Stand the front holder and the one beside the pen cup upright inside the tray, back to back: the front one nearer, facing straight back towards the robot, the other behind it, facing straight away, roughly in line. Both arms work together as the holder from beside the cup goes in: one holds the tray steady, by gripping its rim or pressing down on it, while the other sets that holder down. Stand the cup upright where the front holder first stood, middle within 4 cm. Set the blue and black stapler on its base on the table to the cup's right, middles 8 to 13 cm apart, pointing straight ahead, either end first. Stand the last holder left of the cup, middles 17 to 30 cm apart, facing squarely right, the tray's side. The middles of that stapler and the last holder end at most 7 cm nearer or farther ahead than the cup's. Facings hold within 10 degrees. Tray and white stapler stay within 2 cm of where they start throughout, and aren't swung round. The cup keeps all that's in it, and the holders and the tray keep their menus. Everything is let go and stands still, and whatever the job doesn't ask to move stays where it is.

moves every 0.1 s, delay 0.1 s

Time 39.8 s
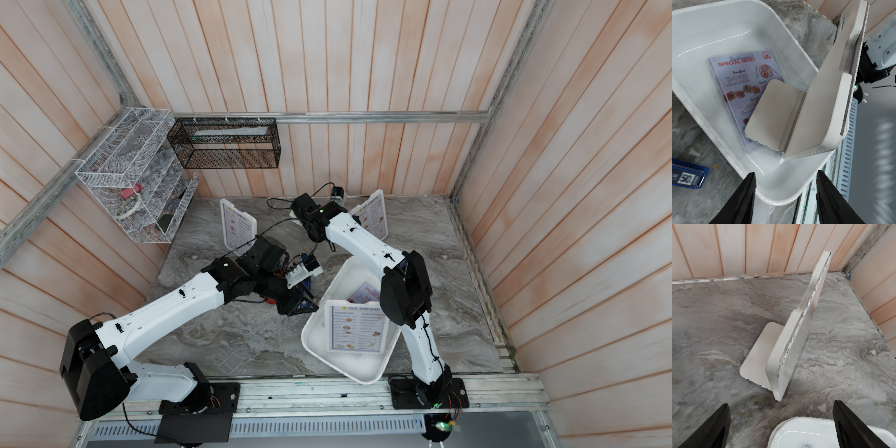C551 R510672390544562565590473465074 L485677325570571496539457418044

R500502500502504497500 L486561521477465523500
R500503498501502497500 L489553517480469519500
R500502498500501497500 L491546514483472517500
R500503498500501497500 L492538508486479514500
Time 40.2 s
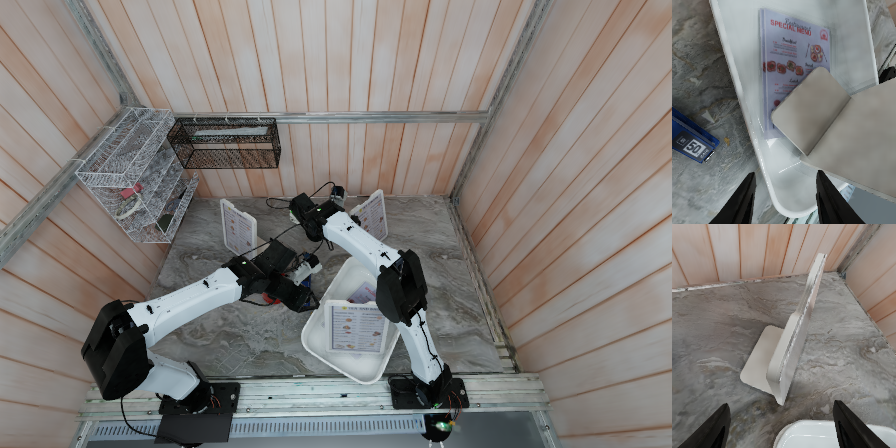C551 R510672391546561565589474462074 L484690331559581501567453442044

R500503498500501497500 L493534503489484512500
R499503498500501497500 L493526499492490510500
R499503499 L493521497493493509500
R499503500 L492519496494496508500
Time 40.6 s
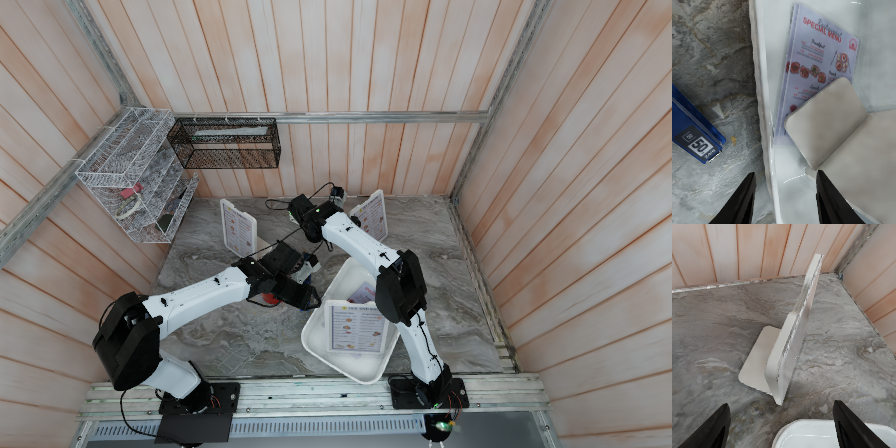C551 R510673390548559565588472461074 L484694333555583503574453452044

L492519496494497508500
R500497501 L492519495494497508500
R500497501 L492519495495497508500
L492515495495498507500
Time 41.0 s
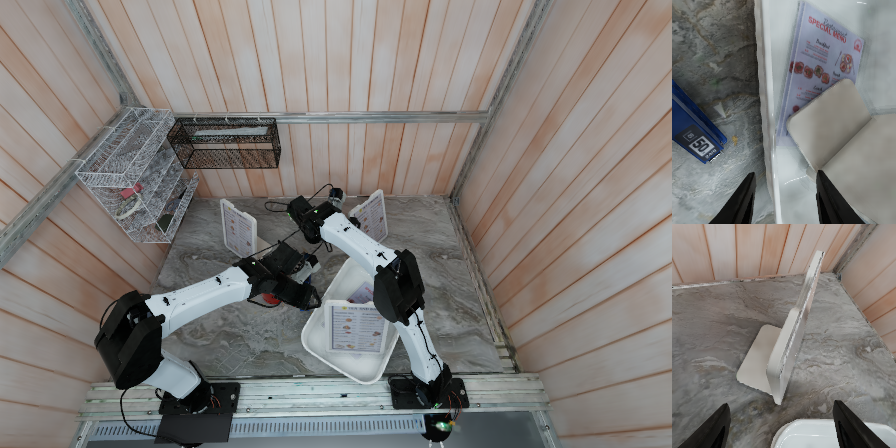C551 R510673390548559565588472461074 L484696333553585503576454454044

L493510495496499505500
L494506496497499503500
L496503498
L498502499
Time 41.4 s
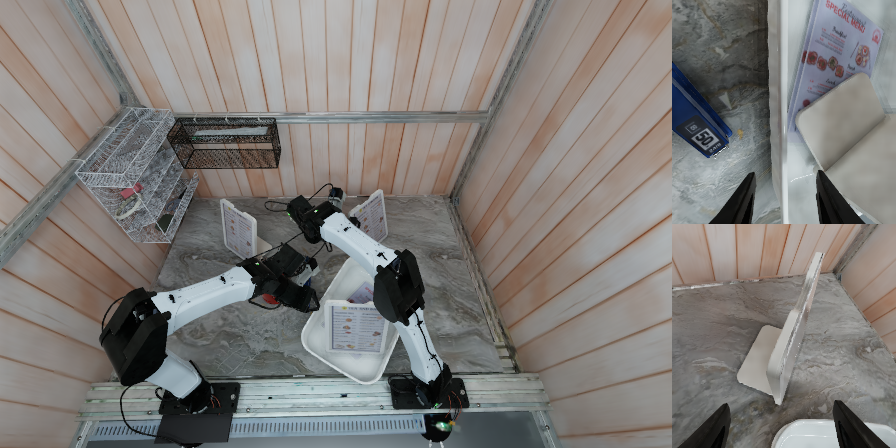C551 R510673390548559565588472461074 L483698332550587501578456456044

hold
hold
hold
hold
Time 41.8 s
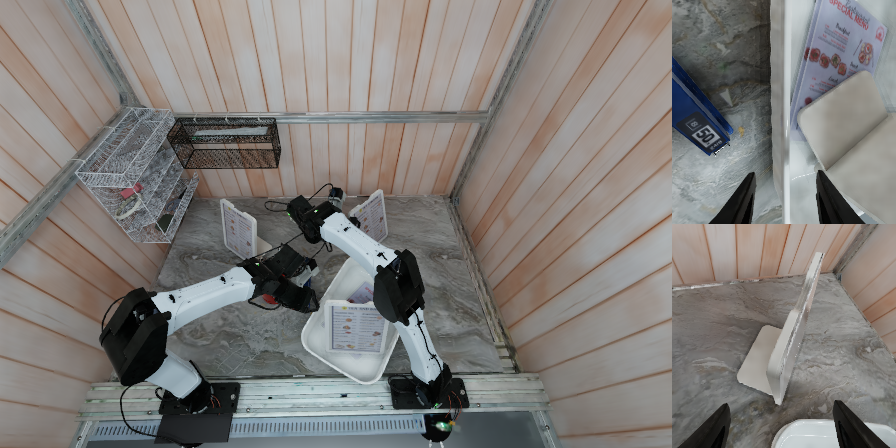C551 R510673390548559565588472461074 L482699332549587500579456457044

hold
R503506511501499501500 L509510502501500499500
R505512522502498502500 L517520505502499498500
R511520528502498502500 L518525503502500499500
R518524529500499501500 L516522501501500499500
R518523524499499501500 L511509504502500498500
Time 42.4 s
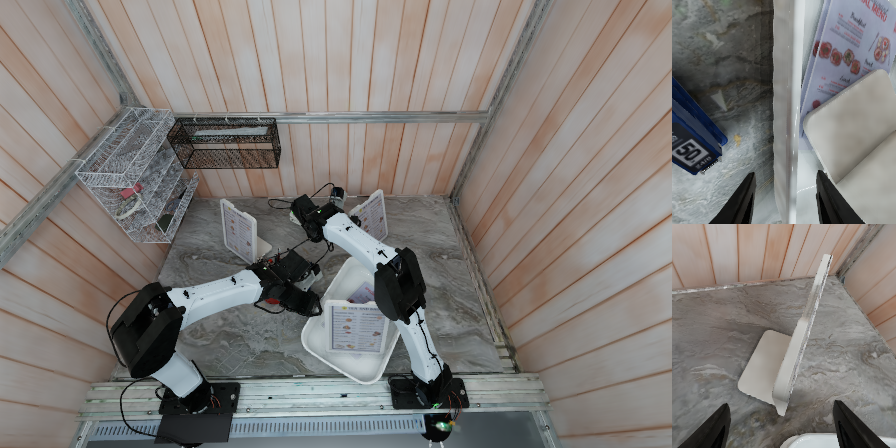C551 R513678396549558565587471461074 L485707331547588498579457457044

R513519518499499501500 L509500506503500497500
R505514511 L506497505503500497500
R500510506 L505498504503500498500
R498508504 L504498503
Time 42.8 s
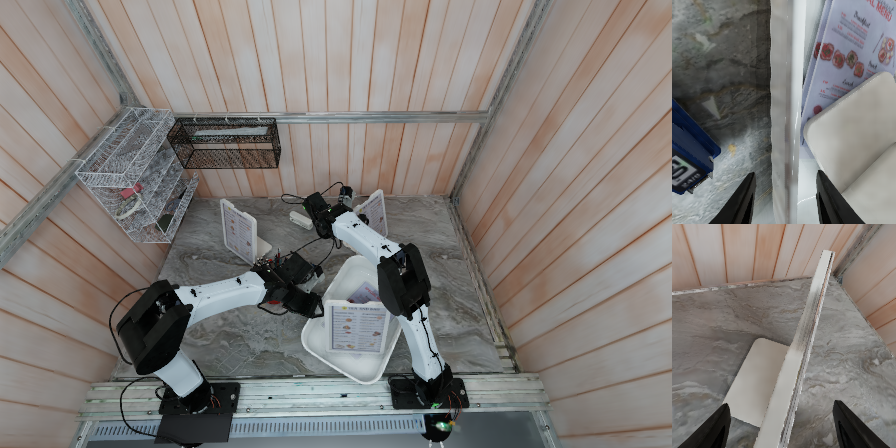C551 R518680400550558565587471460074 L486708331548588499579456457044

R498509502 L504498503
R498509501 L504498502
R498509500 L503498501
R498507500 L501499501
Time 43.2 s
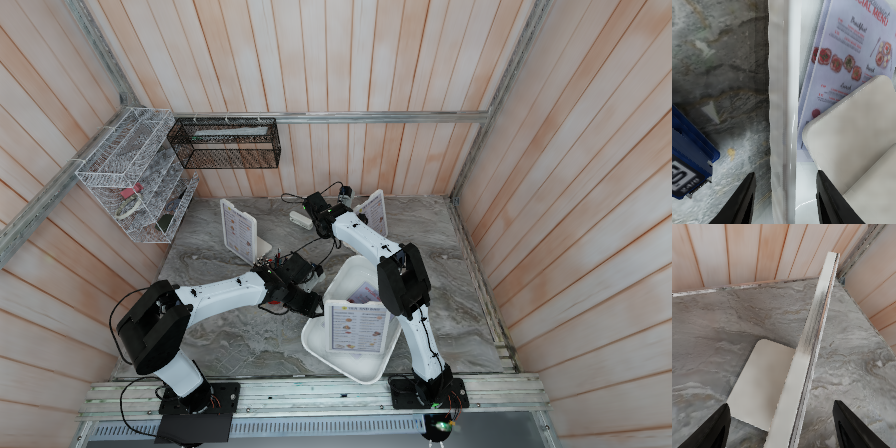C551 R517681400548558565587471461074 L487707332549587501579456456044

R499504500
R500502501
hold
hold
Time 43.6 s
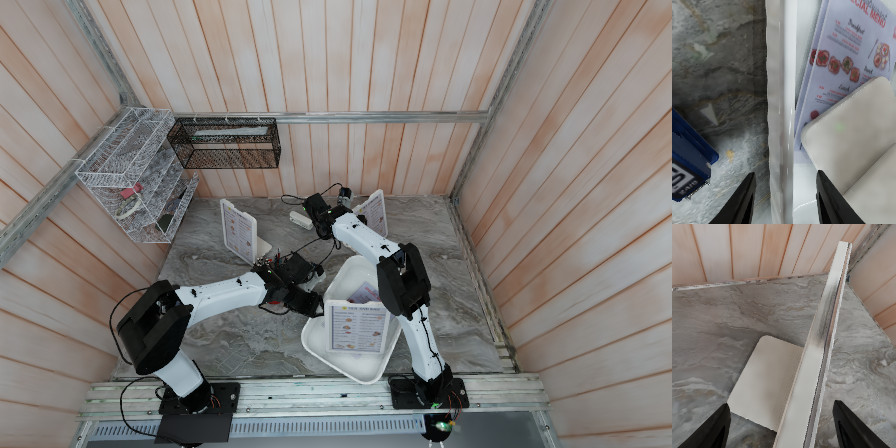C551 R516683401547559565588472462074 L487707332549587501578456456044

hold
hold
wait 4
R500500499500500500460 L500500500500500500462
R500500499500500500460 L500500500500500500462
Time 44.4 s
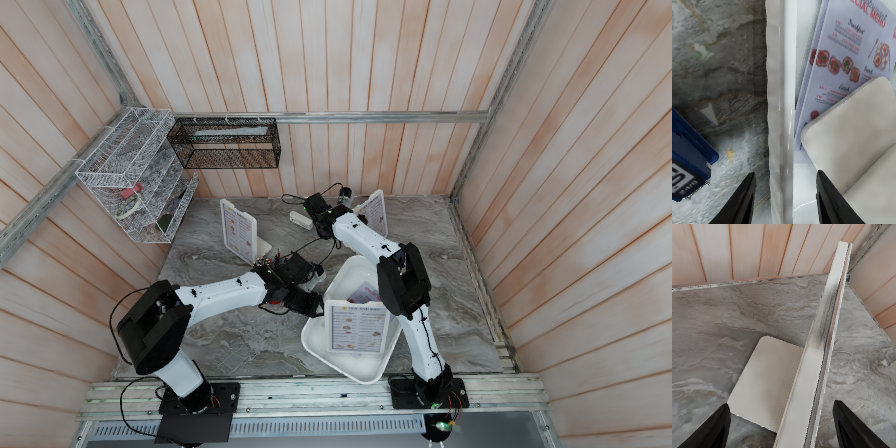C551 R517683401547559565588472462056 L487707332549587501578456456025

R500499500500500500460 L500500500500500500482
R500499500500500500465
R499499500500500501474
R498500499499500500487
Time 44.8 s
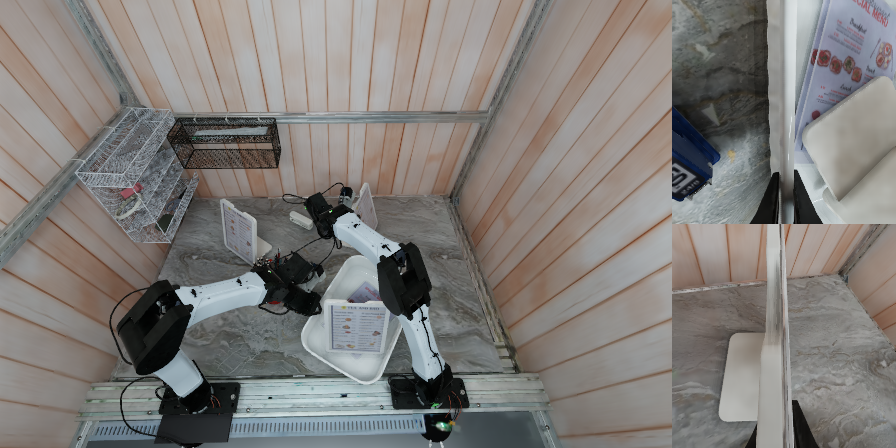C551 R517683401548559565588472461014 L487707332549587501579457456011

R498500498499500500487 L501499499499500500504
R499500498499500500487
hold
hold
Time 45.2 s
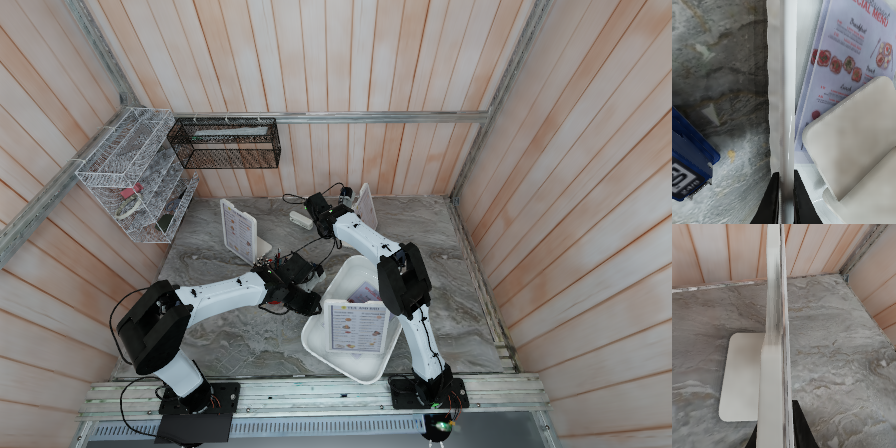C551 R518683401548559565588472461014 L487707332549587501579457456011

hold
hold
hold
hold
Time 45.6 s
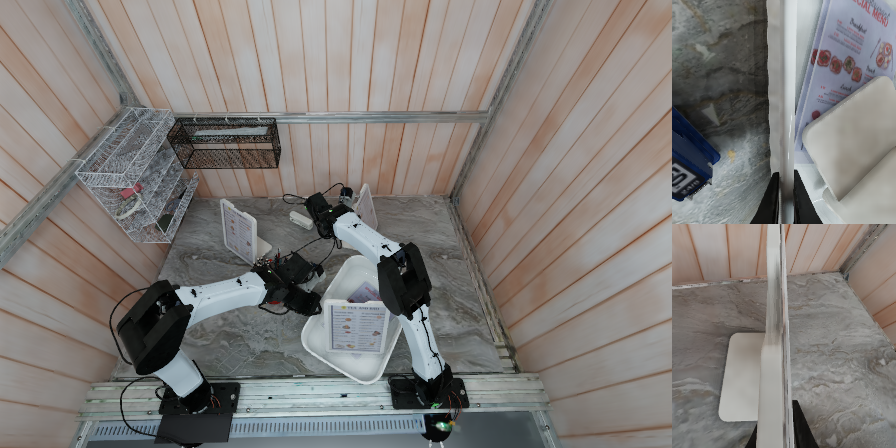C551 R518683400548560564588471462014 L487707332549587501579457456011

R503490498500500499490
R506481494498500498490
R508470493
R509460494
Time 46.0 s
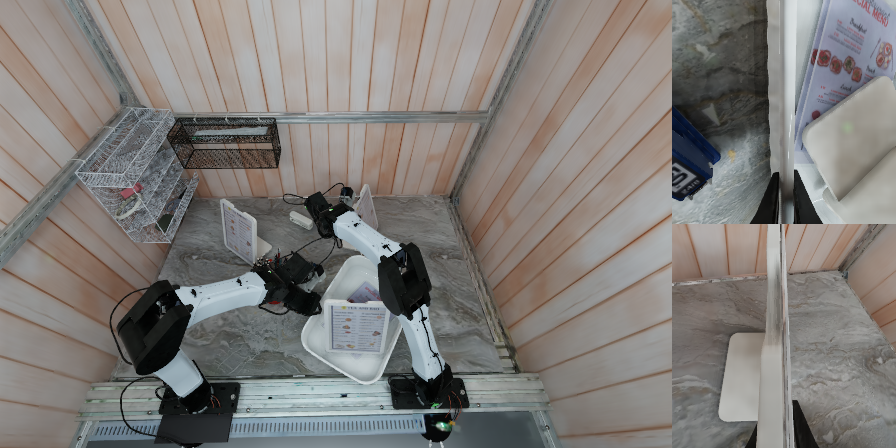C551 R518681399548562562588469463014 L487707332549587502579457456011

R507454498504500500490
R506451501506501501490
R505461501506500501490
R504471500505500500490
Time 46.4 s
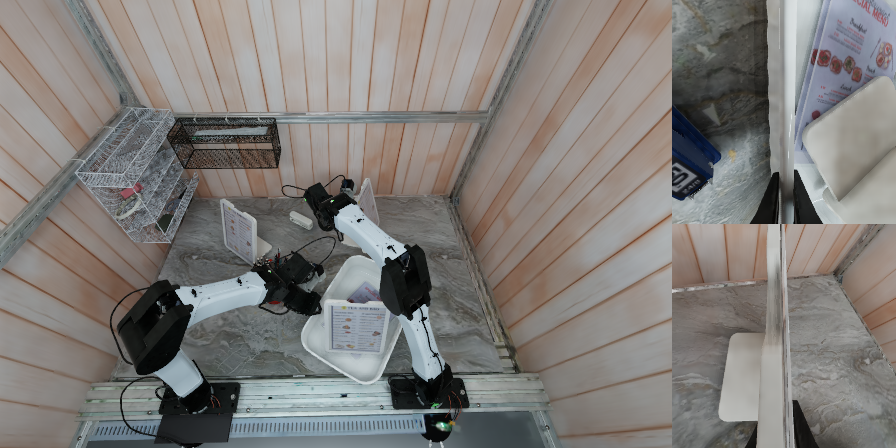C551 R518671399547562563588471463014 L487707332548588502579457456011

R504483499504500499490
R504484500504500499490
R504483501504500499490
R504483501505500500490
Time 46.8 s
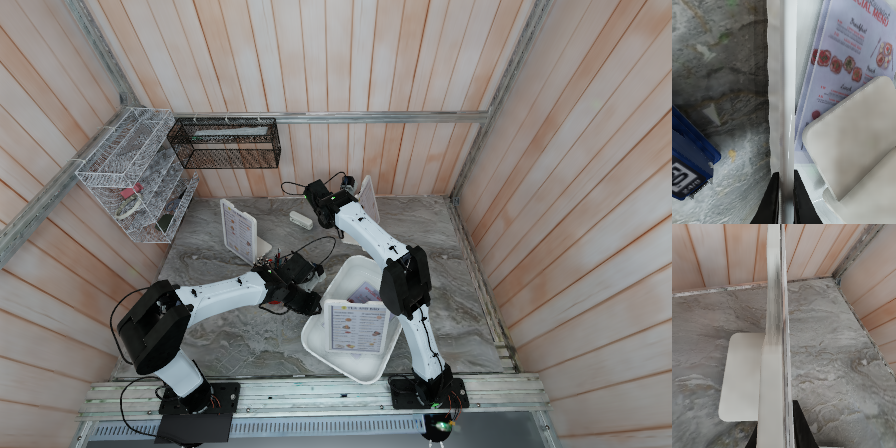C551 R518671398547562563588470463014 L487707332548588502579457456011

R503484501505501500490
R503484501505501500490
R503484501505501500490
R503485501505501500490
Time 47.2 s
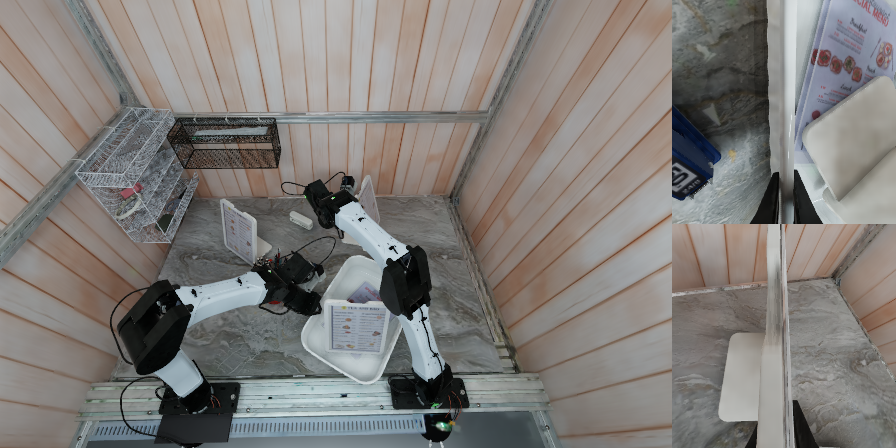C551 R519670398547562563588470463014 L487707332548588502579457456011

R502487501504501501490
R501492502503501501490
R500498502
R499501502
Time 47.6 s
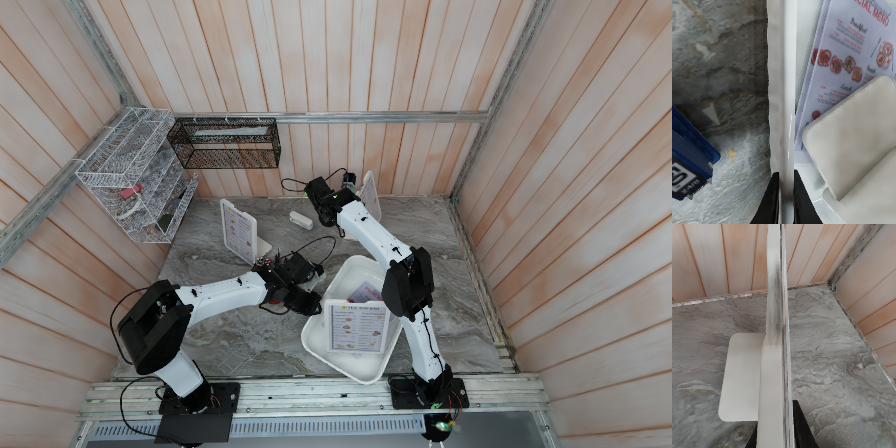C551 R519666399548560565588472462014 L487707332548587501579457456011

R499502501
R499502501
R499503501
R499503501
R499503501
R499503500
R499504500
R500505500
